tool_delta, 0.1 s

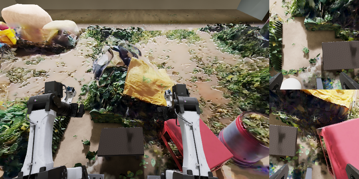R 184 583 381, -3 91 42, 99 -3 13, 95. L -329 559 382, 0 89 45, 100 1 -2, 95. Camera 1061, 0 71 70, 100 1 0

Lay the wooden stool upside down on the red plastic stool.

R496472519497500485500
